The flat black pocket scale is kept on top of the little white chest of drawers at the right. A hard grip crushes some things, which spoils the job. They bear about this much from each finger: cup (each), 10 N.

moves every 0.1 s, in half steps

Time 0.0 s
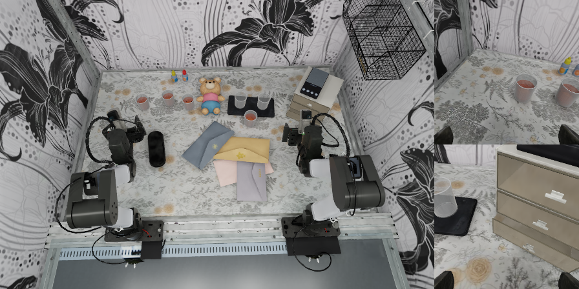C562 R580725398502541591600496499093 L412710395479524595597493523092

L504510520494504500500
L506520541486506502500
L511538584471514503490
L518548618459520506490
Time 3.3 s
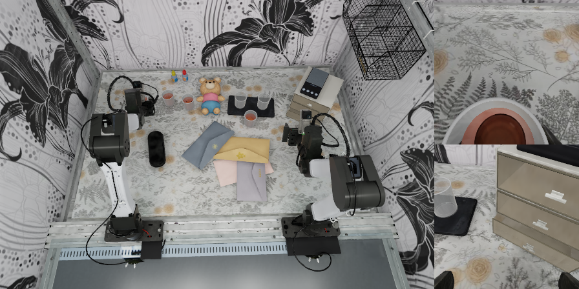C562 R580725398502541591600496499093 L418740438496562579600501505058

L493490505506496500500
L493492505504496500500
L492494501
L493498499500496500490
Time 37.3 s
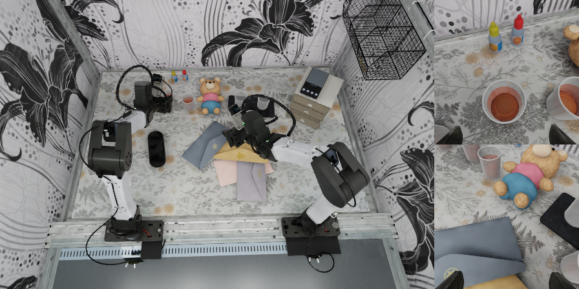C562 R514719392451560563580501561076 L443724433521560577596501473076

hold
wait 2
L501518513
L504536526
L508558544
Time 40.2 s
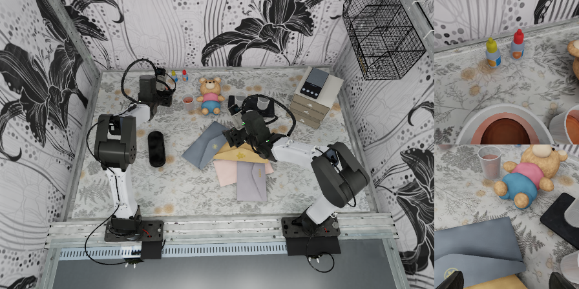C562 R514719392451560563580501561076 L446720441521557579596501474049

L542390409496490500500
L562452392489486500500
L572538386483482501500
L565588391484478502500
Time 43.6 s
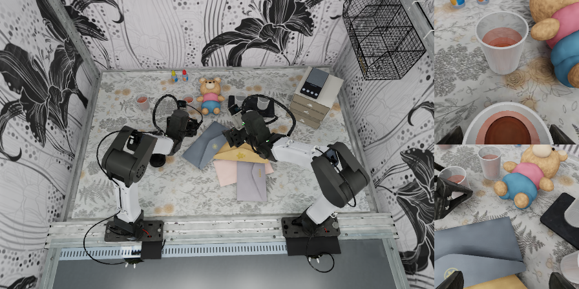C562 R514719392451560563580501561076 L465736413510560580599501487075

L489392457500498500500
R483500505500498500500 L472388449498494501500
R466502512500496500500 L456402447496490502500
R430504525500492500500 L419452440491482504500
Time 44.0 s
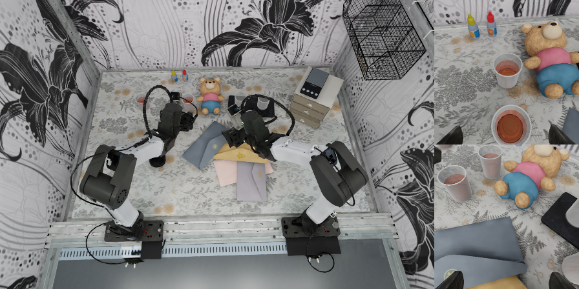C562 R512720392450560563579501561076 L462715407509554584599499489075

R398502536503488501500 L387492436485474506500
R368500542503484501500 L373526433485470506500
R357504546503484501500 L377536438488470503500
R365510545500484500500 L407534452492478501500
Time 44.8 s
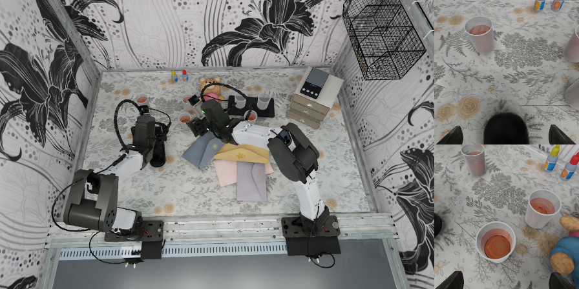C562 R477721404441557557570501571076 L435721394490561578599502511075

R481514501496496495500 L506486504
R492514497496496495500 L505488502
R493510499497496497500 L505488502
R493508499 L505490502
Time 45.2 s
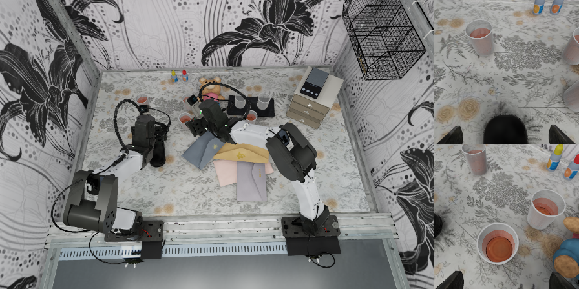C562 R476722404441558556570502572076 L435720394490560580599502511075

R491508499 L504494500
R494508500 L504498500
R496508500
R499506498
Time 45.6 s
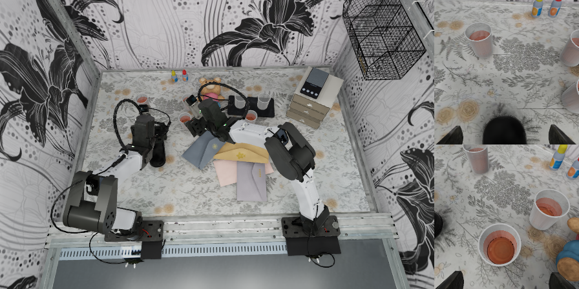C562 R475723404441559555569502573076 L436719395491559580599501511075

hold
hold
hold
R487506501
R475514502
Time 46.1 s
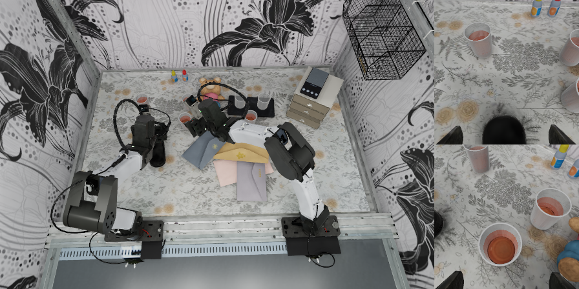C562 R474724405440559554568502573076 L436719395491559580599501510075

R463534511
R463550520
R467560529500504500495
R470558536501504502495
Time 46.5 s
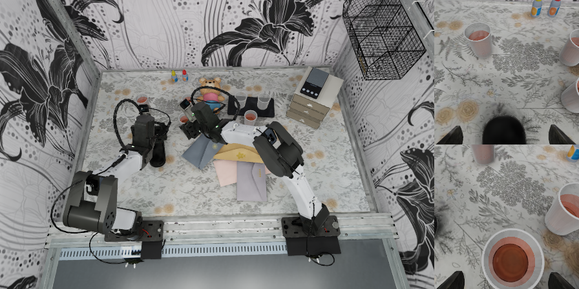C562 R468733406441562552567502574073 L436719395491559580599501510075

R471542536503504503500
R474524532507504506500
R484504524507504506500
R490490517507504506500
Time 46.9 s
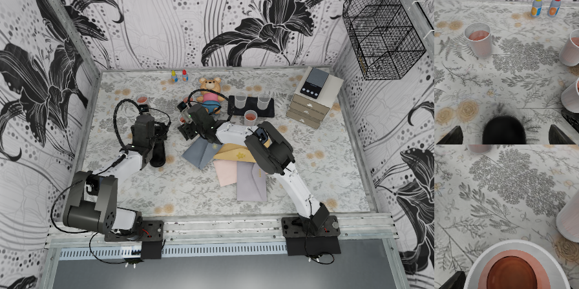C562 R465740409441562551567502574072 L436719395491559580599501510075

R495484513507504506486
R496484512505504507486
R498486512505504507492
R498488512504504505500
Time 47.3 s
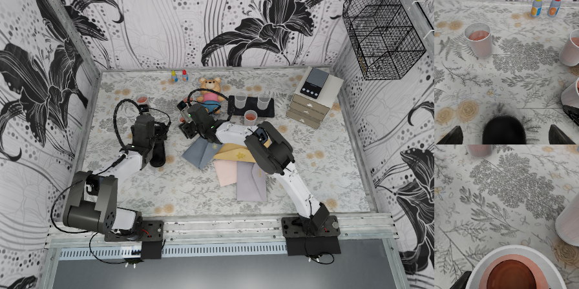C562 R465739410441561552567502574058 L436719395491559580599501510075

R499490509504504505500
R501494508
R502496506501504502490
R503500501500502500490
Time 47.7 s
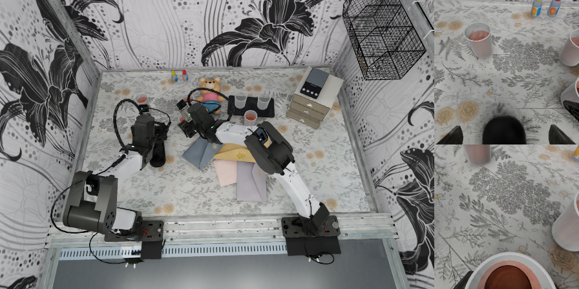C562 R464738411440559554568501574052 L436719395491559580599501510075

R502502499500502500494
hold
hold
hold
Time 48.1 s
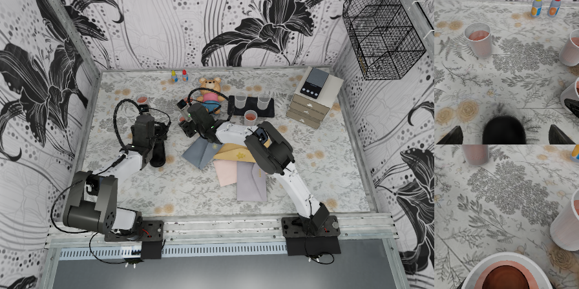C562 R464738411440559555568501573050 L436719395491559580599501510075

R508486492
R513468488
R531432481499502498500
R551400472
R585376486500512500500
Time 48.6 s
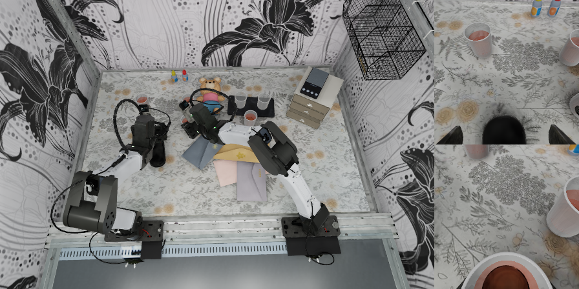C562 R468734408442561554569501573050 L436719395491559580599501510075

R608360505503520503500
R641374528503528503500
R663398539500534500500
R669418536497534499500
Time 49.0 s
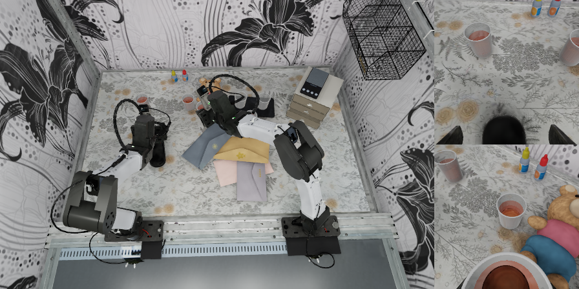C562 R488716413448558563578501562050 L436719395491559580599501510075

R666424529497534497500
R661422522497532497500
R658416521497532499500
R660416521497532499500
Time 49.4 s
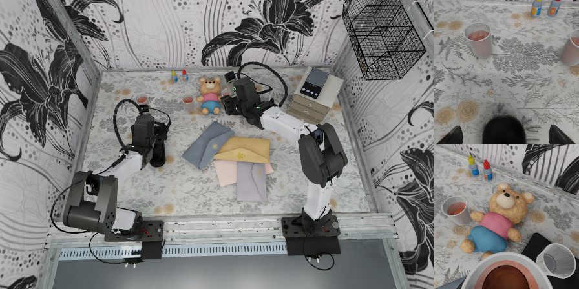C562 R510707419459558570587502549050 L436719395491559580599501510075

R661420518497532499500
R664432515497532497500
R663440513495532498500
R664446515495532498500
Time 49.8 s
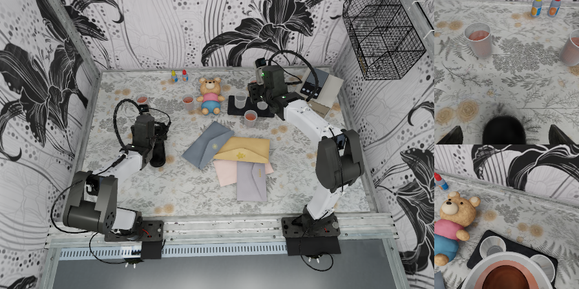C562 R539697426476559577596502529050 L436719395491559580599501510075

R663446517497532499500
R660446521500530500500
R658448521502530499500
R644454519504526498500
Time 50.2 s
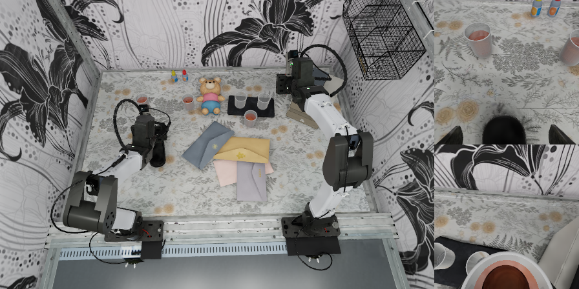C562 R566693431493560580600502507050 L436719395491559580599501510075

R630464516504522498500
R595476511502514499500
R568488509499508498500
R530494505
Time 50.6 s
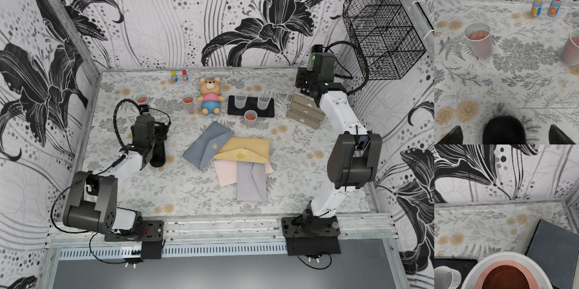C562 R583690434503558581600502495050 L436719395491559580599501510075

R507498501
R497498497497494499500
R497494497497494499500
R497492497497494499500
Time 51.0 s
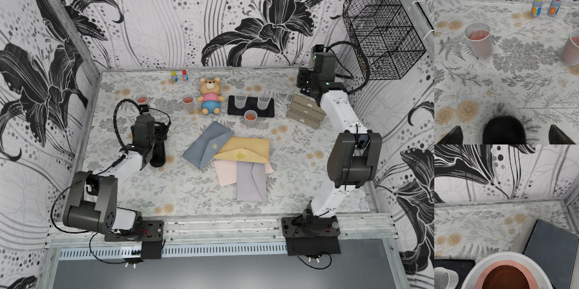C562 R584691434503559581600502495050 L436719395491559580599501510075

R497492497497494499500
R497494497
hold
hold
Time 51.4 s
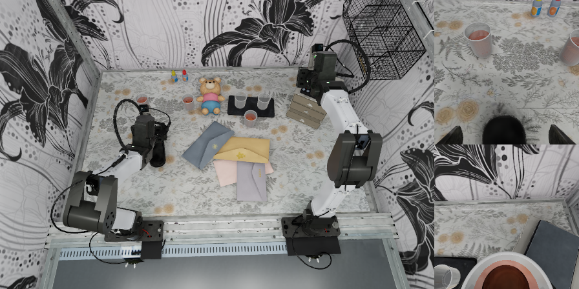C562 R583690434501559580600502497050 L436719395491559580599501510075

hold
R503498501
R503496501
R501496502
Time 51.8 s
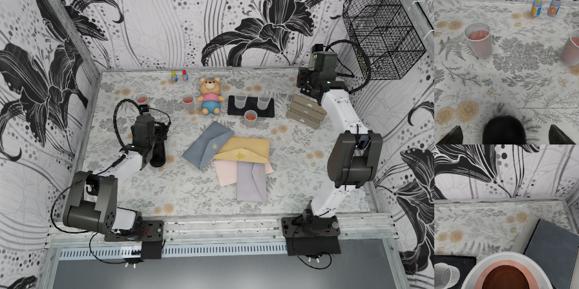C562 R583690434501560580600502497050 L436719395491559580599501510075

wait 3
R520500511502504499500
R539502525502506499500
R570506545502512499500
R591512558500516500500
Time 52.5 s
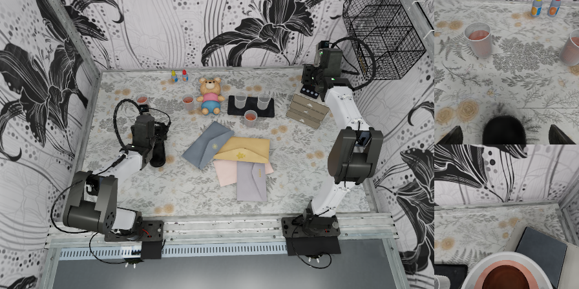C562 R591690439505559581600502493050 L436719395491559580599501510075

R580526552498514501500
R561540538498510501500
R527546517
R505542511
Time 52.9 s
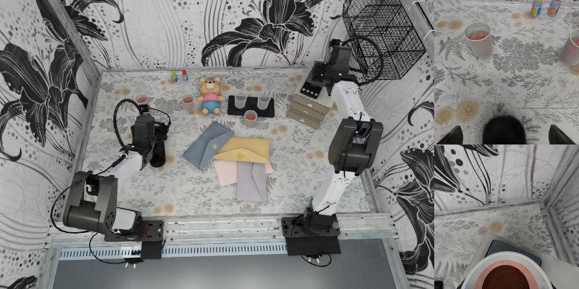C562 R601695444510560579599502486050 L436719395491559580599501510075

R497526508
R495522504
R495520504
R494518502
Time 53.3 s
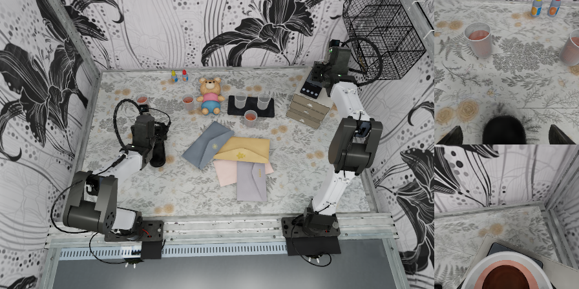C562 R601695445510559580599502486050 L436719395491559580599501510075

R496520502
R496520500
R496520500497498499531
R496514502497498499531
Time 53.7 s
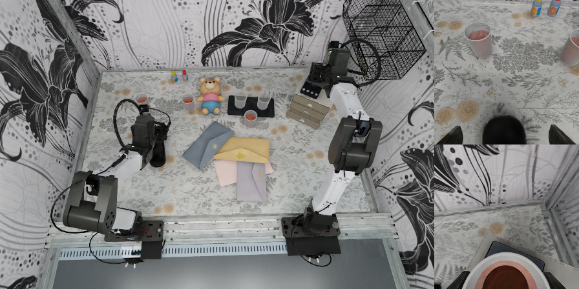C562 R601697445510559580599502486071 L436719395491559580599501510075

R496508502498498501518
R497504499
hold
hold
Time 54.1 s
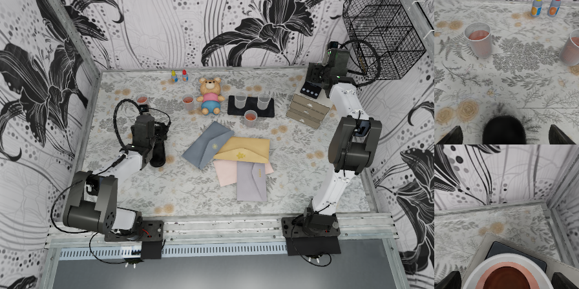C562 R601697445509559580599502487080 L436719395491559580599501510075

hold
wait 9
R499500498500500500468
R500500500500500500468
R500500500500500500482
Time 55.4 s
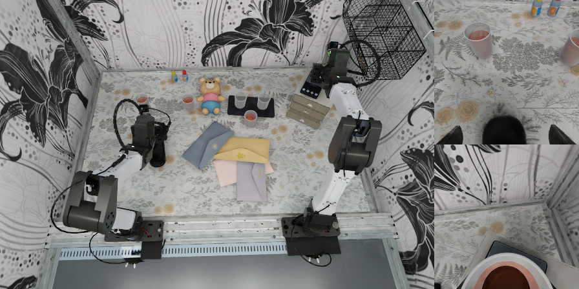C562 R601698445509559580599502487050 L436719395491559580599501510075

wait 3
R501480491
R499460481
R484436466
R469410452500496500500
R434414449504488498500
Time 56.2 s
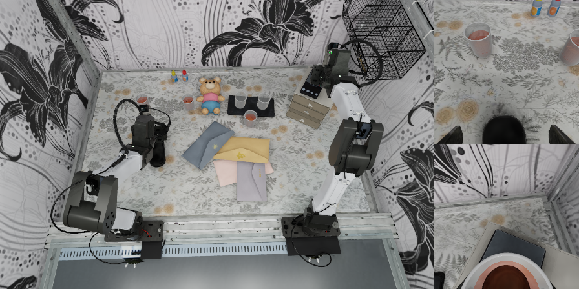C562 R600697441509563577599502487050 L436719395491559580599501510075

R397426456510480498500
R357460462510472498500
R337500461506470500500
R335516466506468500500
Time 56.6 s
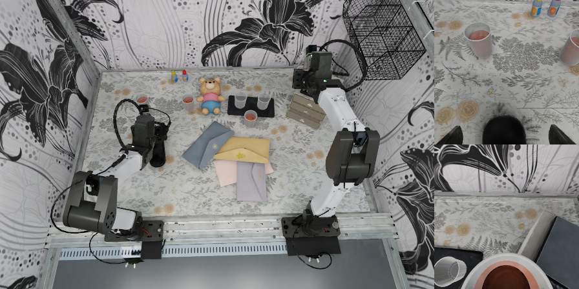C562 R579693434497563577600502502050 L436719395491559580599501510075

R336510470511470500500
R341492477516472502500
R343478480521474504500
R342476483522474506500
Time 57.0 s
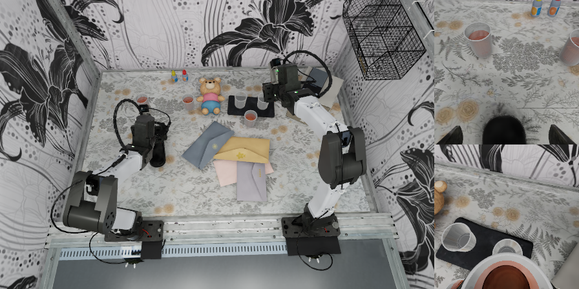C562 R547703426480566572597501526050 L436719395491559580599501510075

R341486481520474507500
R339498482516474507500
R338516485513474505500
R339532486509474505500
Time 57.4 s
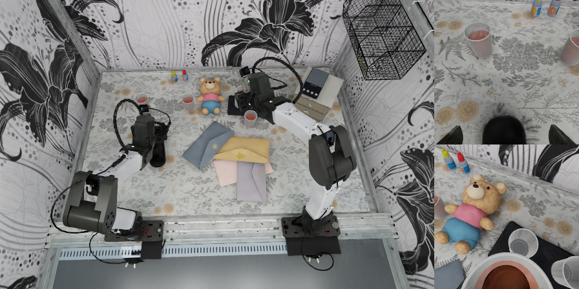C562 R520707420465564569590501544050 L436719395491559580599501510075

R335526488509474505500
R331508494512474508500
R326496494515474511500
R326504494513474512500
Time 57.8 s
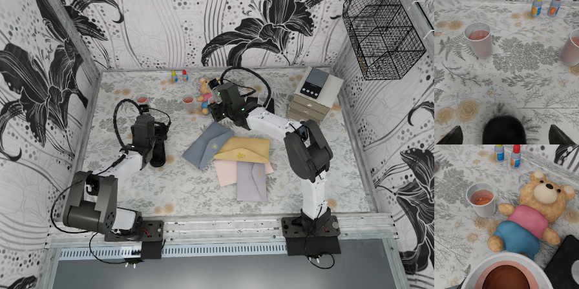C562 R493715414453564561580501560050 L436719395491559580599501510075

R329520490511474511500
R345546490510476509500
R357568490508476508500
R401576495508484508500
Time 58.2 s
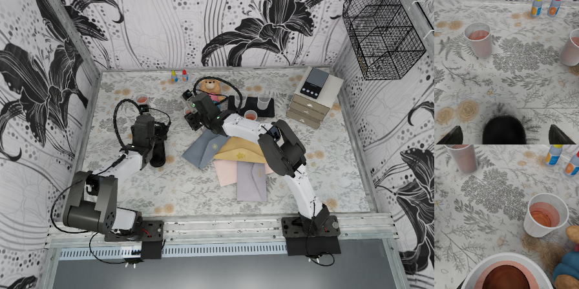C562 R470728410445564554571502570050 L436719395491559580599501510075

R435572505508490510500
R466544512511496511500
R479518517513498512500
R485498517513498510500
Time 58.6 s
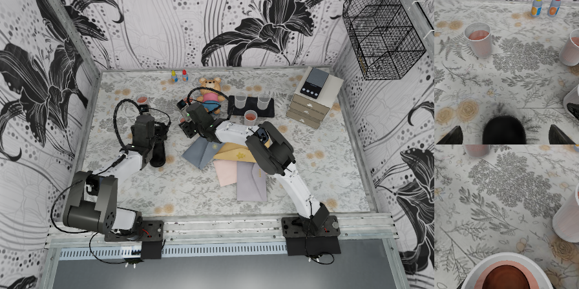C562 R465738409443563552569502573050 L436719395491559580599501510075

R488496513509498507500
R491498510507500506500
R493500509506500504500
R493500509506500504500
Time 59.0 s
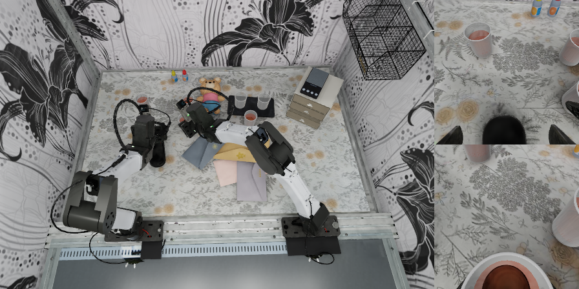C562 R464737410441561553568502573050 L436719395491559580599501510075

R495500509
R496502506
R498500505
R500498504
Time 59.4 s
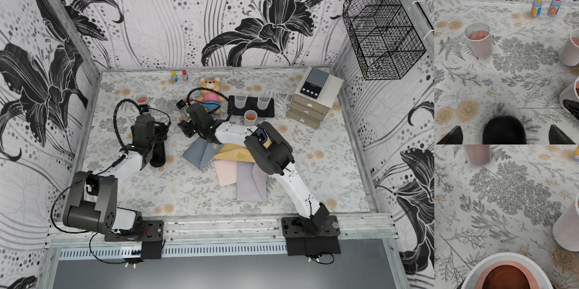C562 R464738411440559554568501573050 L436719395491559580599501510075

hold
hold
hold
hold
